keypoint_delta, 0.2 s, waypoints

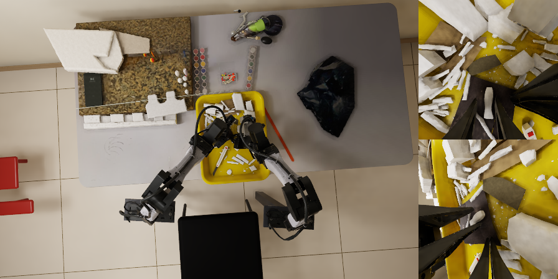R 101 1329 91, -64 72 26, 75 66 5, 0. L 58 1323 123, 40 86 32, 69 -4 -72, 27. Camera 1347, 0 100 6, 100 0 0

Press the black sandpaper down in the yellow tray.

R500503500506507499507506498 L505467507501498502508499496
